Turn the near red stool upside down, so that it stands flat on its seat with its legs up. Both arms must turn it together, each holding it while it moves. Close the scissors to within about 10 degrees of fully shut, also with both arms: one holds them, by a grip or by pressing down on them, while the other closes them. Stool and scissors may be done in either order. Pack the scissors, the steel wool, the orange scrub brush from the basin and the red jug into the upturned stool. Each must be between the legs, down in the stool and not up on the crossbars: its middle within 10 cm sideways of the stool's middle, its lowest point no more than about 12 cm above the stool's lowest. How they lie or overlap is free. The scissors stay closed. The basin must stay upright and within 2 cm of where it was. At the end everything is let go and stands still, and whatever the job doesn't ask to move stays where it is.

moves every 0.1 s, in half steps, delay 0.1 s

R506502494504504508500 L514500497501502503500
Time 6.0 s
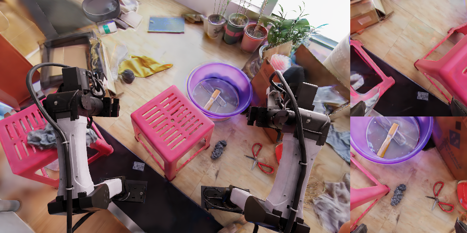C564 R583646324506587549599499490092 L438648334503589545600499496092

R513506487507508514500 L529502493500506507500
R518512483513512528500 L544500489502508511500
R514510486519510537500 L546496482505506513500
R508522491519508544500 L551490479509506516500
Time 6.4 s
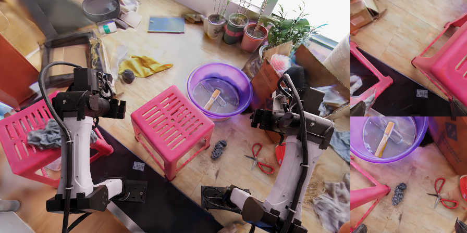C564 R587649322505587548598504483092 L443650333504590543599501489092

R504532498518506548500 L553486478512506518500
R502526494521510543500 L553488478512506518500
R501510491525512534500 L544490481513502516500
R497494491526512525500 L532490485513498513500
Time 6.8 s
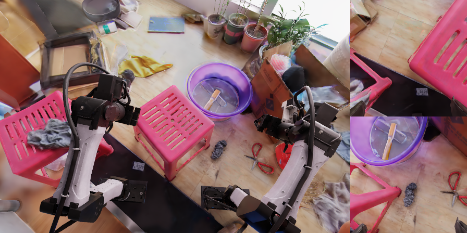C564 R592657318491584554592528471092 L456651329501590544597510477092

R491486496522506517500 L513488492513494509500
R492484497519508515500 L510488492513494506500
R496486495517508511500 L510488492513496506500
R500488493516510508500 L513488492512498503500
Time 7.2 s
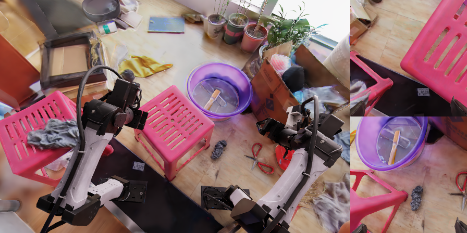C564 R593657316489579561587537468092 L461651327497589546595517475092

R499486494516508508500 L511488495511496502500
R498488496514508507500 L509488494511496502500
R498488496514508507500 L509488494511498502500
R498488496514508507500 L509488494511498502500
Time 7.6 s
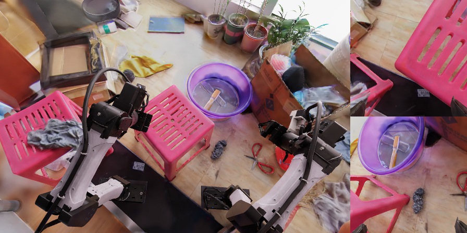C564 R594657314491576565585540465092 L464652326496588548594520473092

R498488496513508506500 L508488496511498502500
R497488501511504505500 L502486497510496499500
R496490502508500506500 L497488498508494498500
R497490505508500506500 L496486499508494498500
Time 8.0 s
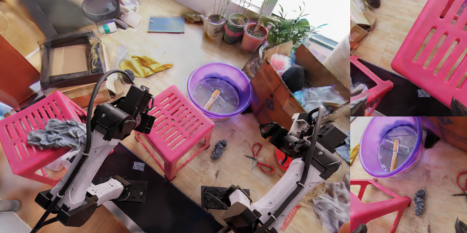C564 R594657313493574567583542462092 L466652325495587549593522471092

R497490505508498503500 L496488499508496498500
R494492506507498504500 L496488499508496498500
R497492505508498503500 L496488499507496497500
R497492505506500502500 L497488498507496497500
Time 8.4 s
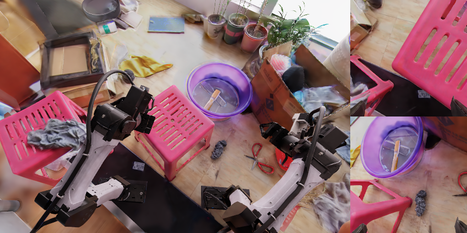C564 R594656313492573568582543463092 L466651326494587550594522473092

R496494502 L497492501
R497496501 L499494502
hold
hold
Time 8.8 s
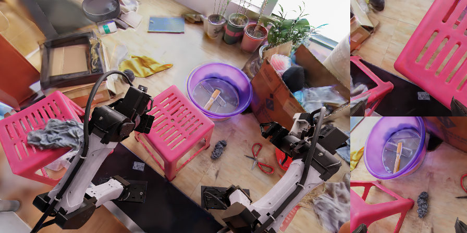C564 R594655314492571570582545464092 L466650325494585552594522475092

R507498486509512501500 L527504492504508505500
R514496468518526505500 L554506484505514511500
R515494457525536505500 L571510478508516513500
R510490456530536506500 L569512479510512517500
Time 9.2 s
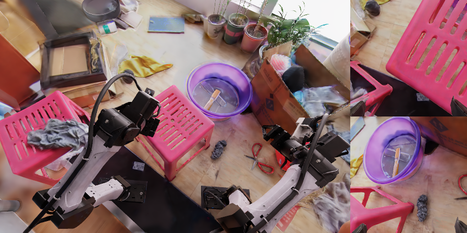C564 R596655310499567575578547459092 L472650323497584555592524468092

R508494460532536507500 L568520481511510519500
R507498461532536507500 L567522483511510519500
R503500463533534505500 L564522483514508519500
R503504466534532506500 L566518481515510517500
